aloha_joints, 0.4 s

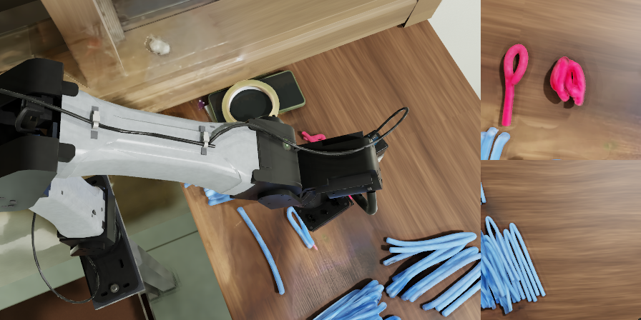R joints -14 78 99 -83 -5 -10, 280 -272 313, 48 -3 -88, -3 -100 1, 92. L joints -18 90 58 -35 -9 -25, 344 135 86, 42 2 -91, 14 -99 4, 51. Camera 154 4 758, 13 32 -94, 92 -38 0
[-0.313, 1.566, 1.007, -0.604, -0.150, -0.432, 0.55, -0.238, 1.356, 1.727, -1.446, -0.088, -0.182, 1.00]

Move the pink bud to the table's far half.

[-0.346, 1.637, 0.998, -0.536, -0.178, -0.503, 0.55, -0.238, 1.356, 1.727, -1.446, -0.088, -0.182, 1.00]
